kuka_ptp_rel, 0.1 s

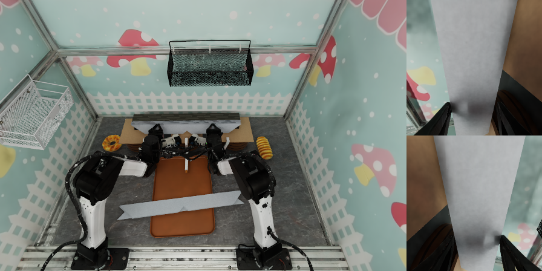R joints 25 122 64 48 24 -85, 539 -125 120, 98 1 -18, 18 1 98, 59. L joints -25 121 61 50 -25 86, 534 143 120, 98 3 -18, -18 -1 -98, 59. Camera -119 -75 894, 63 0 -78, 0 -100 0

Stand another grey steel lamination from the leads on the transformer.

R: PTP_REL {A1 0.00, A2 0.02, A3 0.00, A4 0.07, A5 0.00, A6 -0.05}
R: GRIP(54.0)
L: PTP_REL {A1 -0.03, A2 0.05, A3 0.01, A4 -0.58, A5 0.02, A6 -0.30}
L: GRIP(54.1)
